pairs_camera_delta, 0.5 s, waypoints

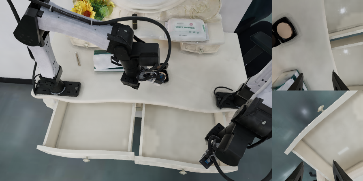R 276 203 666, -8 54 84, -66 -65 36, 48. L 6 -36 750, 19 41 89, -34 88 -34, 49. Camera 908, -1 -48 -88

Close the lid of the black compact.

R: position x=+0 y=+0 z=+0 grip=-1 | L: position x=+69 y=-61 z=+32 rotation rx=+8.7 ry=-3.2 rz=-17.1 grip=-5
